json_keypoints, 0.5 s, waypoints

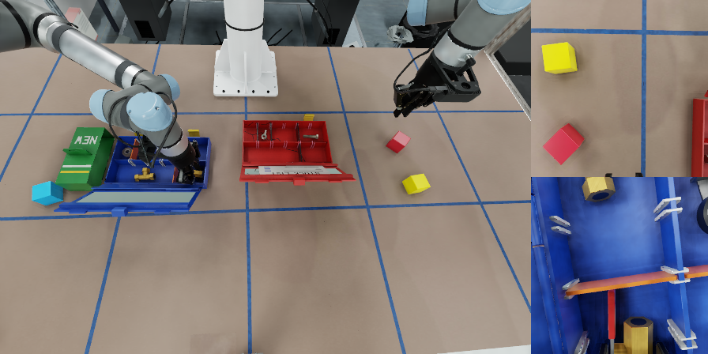R 473 -172 23, 1 10 -100, -99 17 1, 46. L 386 448 218, 0 0 -100, -1 -100 0, 24. Camera 803 7 704, -41 7 -91, 5 100 5
{"right": {"points": [472.1, -183.9, 142.4, 505.7, -177.9, 22.7, 440.9, -166.7, 23.1]}, "left": {"points": [385.8, 448.4, 338.4, 386.0, 426.3, 218.4, 386.6, 470.5, 218.4]}}

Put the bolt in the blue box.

{"right": {"points": [471.9, -183.3, 184.0, 504.2, -177.1, 64.3, 441.9, -166.3, 64.8]}, "left": {"points": [385.8, 448.5, 338.5, 386.0, 426.7, 218.5, 386.6, 470.2, 218.5]}}
